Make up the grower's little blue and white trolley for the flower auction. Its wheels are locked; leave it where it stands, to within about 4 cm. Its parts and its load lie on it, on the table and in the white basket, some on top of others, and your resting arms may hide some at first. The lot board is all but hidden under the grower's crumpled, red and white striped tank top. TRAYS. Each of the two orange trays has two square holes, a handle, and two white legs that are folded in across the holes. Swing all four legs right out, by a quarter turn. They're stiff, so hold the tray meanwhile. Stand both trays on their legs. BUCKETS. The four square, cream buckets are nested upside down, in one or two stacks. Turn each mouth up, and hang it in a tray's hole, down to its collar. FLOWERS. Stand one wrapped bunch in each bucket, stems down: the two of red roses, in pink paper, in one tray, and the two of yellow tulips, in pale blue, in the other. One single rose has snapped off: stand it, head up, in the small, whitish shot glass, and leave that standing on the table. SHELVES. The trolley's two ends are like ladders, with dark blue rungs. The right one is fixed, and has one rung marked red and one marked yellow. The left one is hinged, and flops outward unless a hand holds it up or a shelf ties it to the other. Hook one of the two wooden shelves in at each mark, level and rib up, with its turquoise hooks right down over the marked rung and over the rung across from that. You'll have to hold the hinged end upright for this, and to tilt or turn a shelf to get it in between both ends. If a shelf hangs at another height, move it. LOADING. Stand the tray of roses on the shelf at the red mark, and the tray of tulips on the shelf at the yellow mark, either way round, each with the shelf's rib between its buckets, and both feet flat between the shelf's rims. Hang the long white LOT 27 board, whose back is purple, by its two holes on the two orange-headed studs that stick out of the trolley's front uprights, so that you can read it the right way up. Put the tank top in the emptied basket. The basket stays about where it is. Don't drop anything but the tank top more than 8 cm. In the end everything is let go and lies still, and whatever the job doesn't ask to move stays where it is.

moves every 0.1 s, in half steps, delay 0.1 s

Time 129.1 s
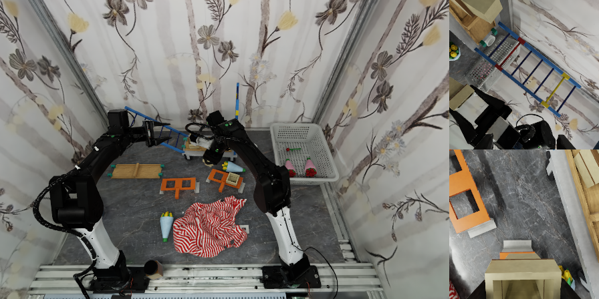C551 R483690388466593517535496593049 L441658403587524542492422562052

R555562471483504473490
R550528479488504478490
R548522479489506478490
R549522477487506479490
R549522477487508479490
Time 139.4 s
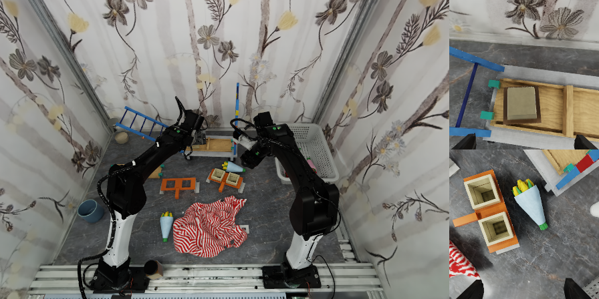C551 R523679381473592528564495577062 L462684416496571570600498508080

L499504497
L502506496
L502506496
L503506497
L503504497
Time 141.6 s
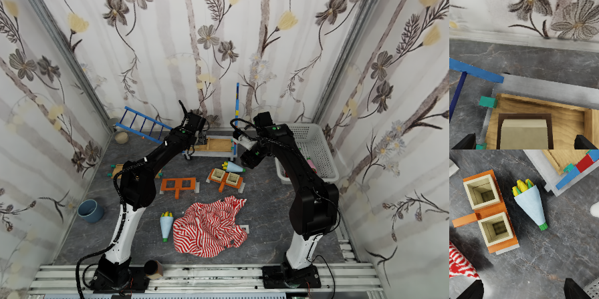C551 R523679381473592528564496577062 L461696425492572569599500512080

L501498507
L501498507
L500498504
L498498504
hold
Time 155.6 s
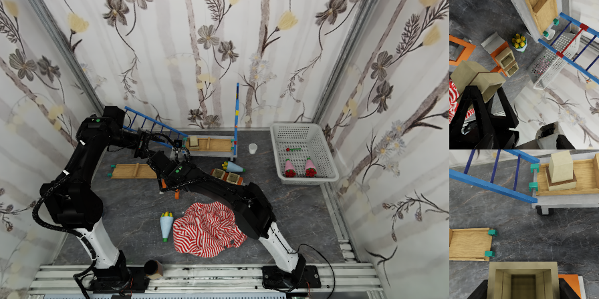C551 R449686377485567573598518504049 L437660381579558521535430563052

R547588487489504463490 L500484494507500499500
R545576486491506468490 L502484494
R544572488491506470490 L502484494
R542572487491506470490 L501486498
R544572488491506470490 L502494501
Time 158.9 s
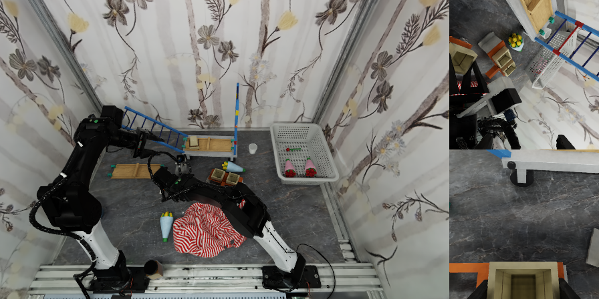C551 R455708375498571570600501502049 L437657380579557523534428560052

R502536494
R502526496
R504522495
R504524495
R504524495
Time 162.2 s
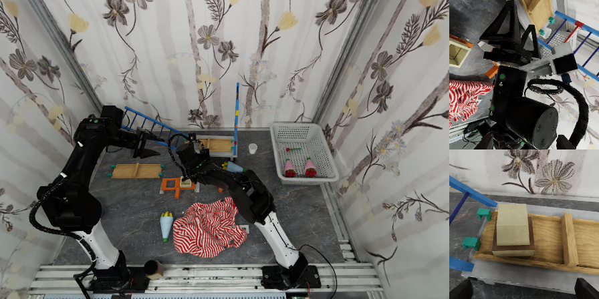C551 R465700410495548588600498507080 L437657380579557523534428560052

R480450522512494507500
R482448518511494509500
R482452516511496509500
R482454516510496508500
R484456517510496508500
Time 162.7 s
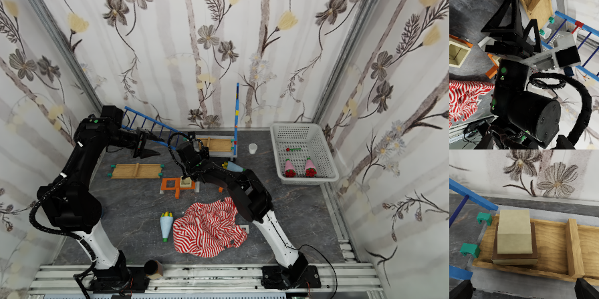C551 R464699412494547588600498508080 L437657380579557523534428560052

R488460514508496506500
R492478508505498504500
R497492503
hold
hold
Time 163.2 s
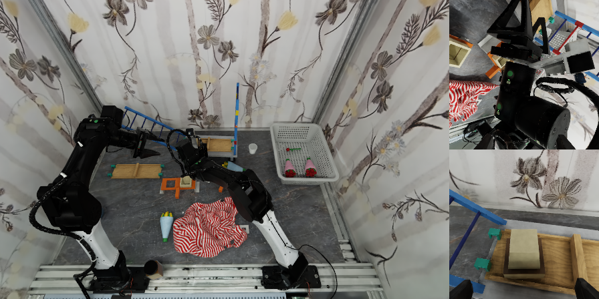C551 R462694414490543590599501510080 L437657380579557523534428560052

R499508513501500498500
R496518524499498497500
R495526543
R500534556
R505534556
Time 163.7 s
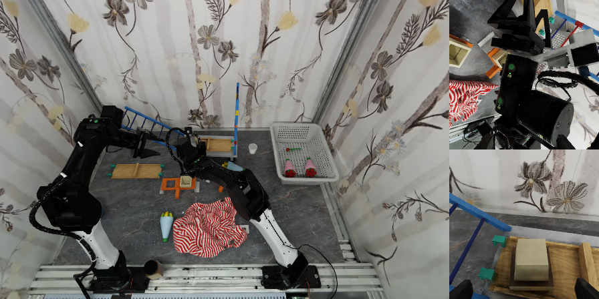C551 R460695418489542590599501512080 L437657380579557523534428560052

R508534549495500496500
R505528535496500494500
R501524529
R501518518497500497500
R504516510
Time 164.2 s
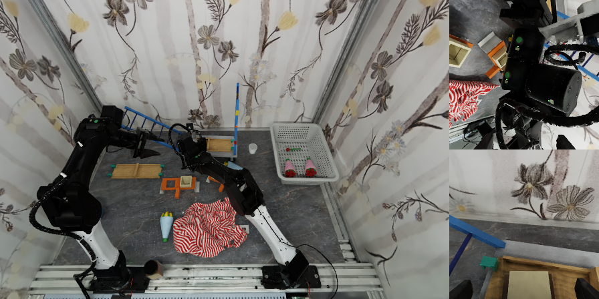C551 R459699427489541591599502511080 L437657380579557523534428560052

R509514504
R507512503
R507510503
R508512501
R510514502
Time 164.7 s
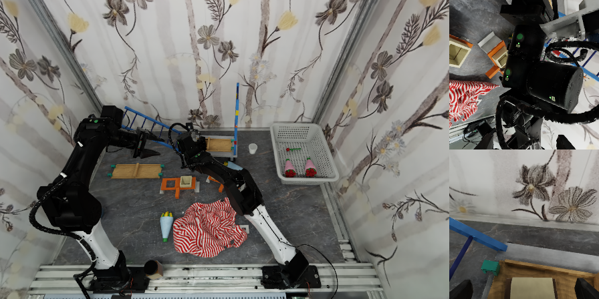C551 R459699428489541591599502512080 L437657380579557523534428560052

R508514501
R506512500
R503508499
hold
hold
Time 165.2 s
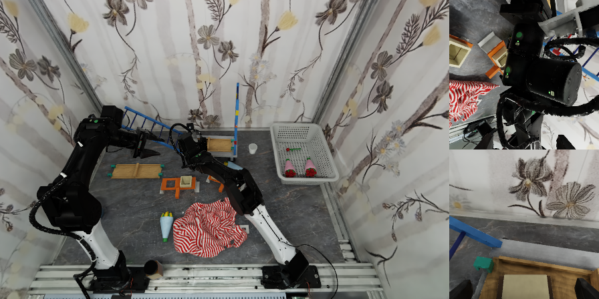C551 R460701428490543590599500511080 L437657380579557523534428560052

hold
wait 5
R500498500500500500460
R500498500500500500460
R500500500500500500461
R498498499500500500482
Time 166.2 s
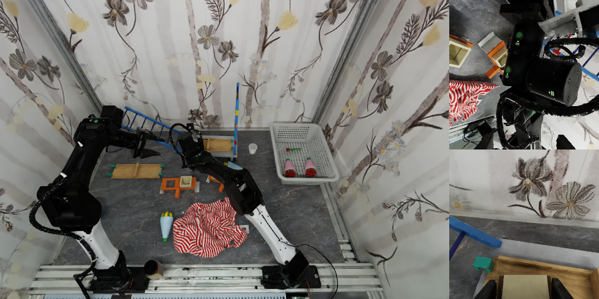C551 R460701428490543590599500511038 L437657380579557523534428560052

R500498500500500500488
R500498500500500500489
R502498501500500500489
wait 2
R501500498
hold
R502486494
R501474492
R498446473499500508490 L498498504502502501500
R497418455498498516490 L499496508506502500500
R503394445490498546490 L505492519525508502500
R502368442486496574490 L512486533547514502500
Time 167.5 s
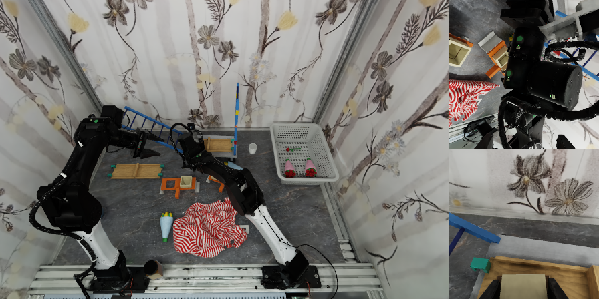C551 R461700426490545589599502510035 L437658380579557523534428560052

R509354441482498601490 L523482540576526504540
R519354443476500616490 L533470540602534504540
R533366442470500620490 L542452528621540507524
R540376441465502620490 L547438522631544507500
R541386428460500618490 L547432513635544508500
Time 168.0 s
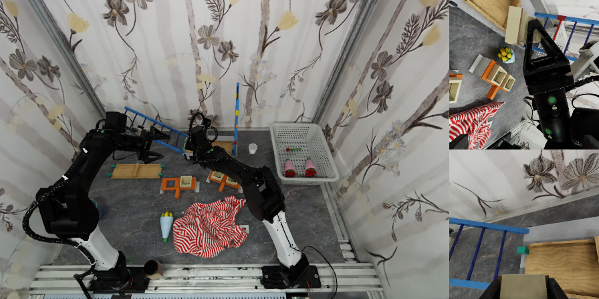C551 R466683414466548581584554504035 L441662383582548531542413525093

R533388416456498616490 L545432506637542509500
R532392403453496613490 L545436491636540511500
R535394395450494611490 L545432480638540512500
R538408392450494600490 L542432466638536512500
R539418395451494592490 L539432458638534512500
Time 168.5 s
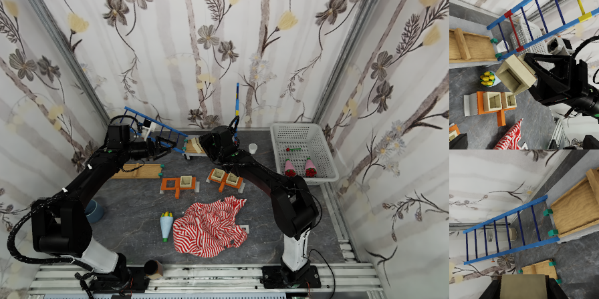C551 R476672397441543568536590475035 L448661379589529536543420459094

R528434423465496568490 L547444461617526510500
R516450450481496546490 L555452473601520507500
R504458476493498527490 L560462492569512505500
R501470487499498517490 L558472507544506503500
R503470493504498510490 L537472515530500501500
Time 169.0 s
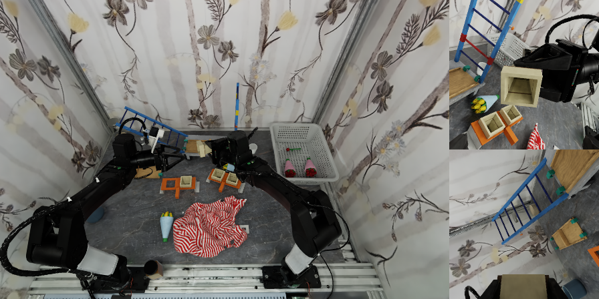C551 R481666386429536561507589455035 L458660371594516531534450420094

R503468493507498509490 L518480518522496500500
R504470495508498508490 L503482523520494500500
R504470495510498506490 L500480520520494500500
R504470495508500506490 L500480520517494501500
R503476497507500505490 L501482518517494501500
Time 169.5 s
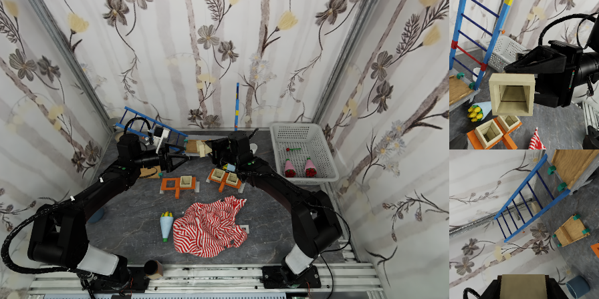C551 R481665385428534560504589455035 L461659371594514530533454417094

R501484498 L501484518515494500500
L501484518515494500500
R500506500 L500484515514496502500
R500508500 L502488510511498500500
R500506500 L502488505508500501500
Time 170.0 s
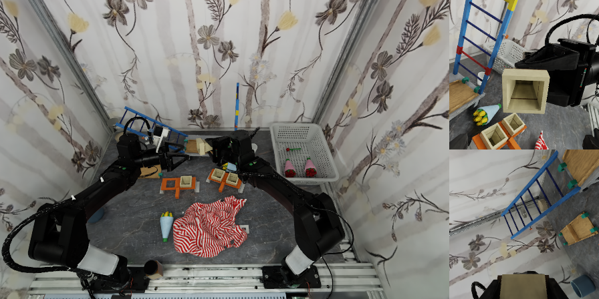C551 R481661385427530561503591458035 L461659372594513532535457417094

R499504502 L503488503
R499504502 L501490503
R499504502 L500494500
hold
hold
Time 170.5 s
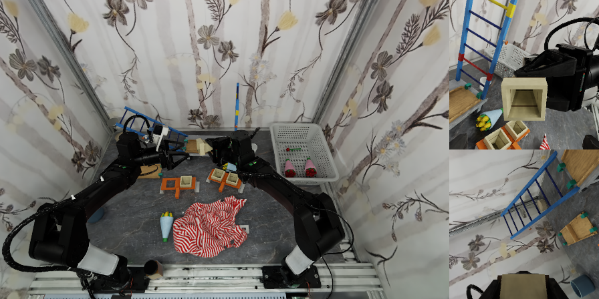C551 R481662385427530561503591458035 L461657373594512533535461415094

hold
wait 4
L514504508498498499500
L525502517500496500500
L548504526
L560500533
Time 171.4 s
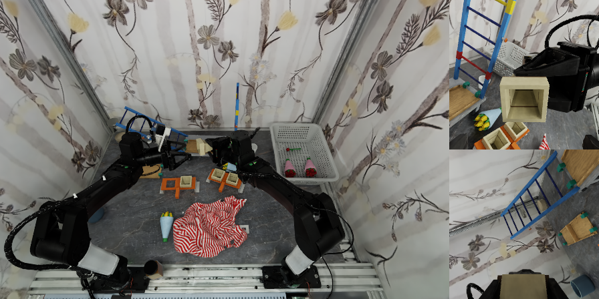C551 R481662385427530561503591458035 L464659374594513532535460415094

L559498531503496499500
L551496528503494497500
L534492523503494497500
L523490518503496497500
L510486513503496497500
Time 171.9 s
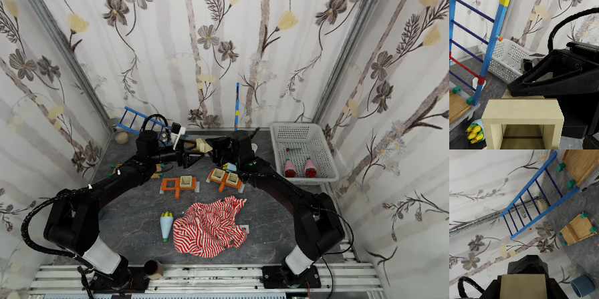C551 R481662385427531561503591458035 L475661377594515531534460415094

L502486510503496497500
L501488507503496497500
L501488507
L502488505
L502488505
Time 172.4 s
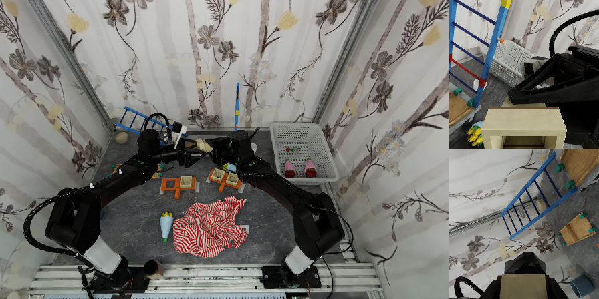C551 R481662385427531561503590457035 L475661378594515532535460415094

L500490504
L500490504
L501494503
hold
hold
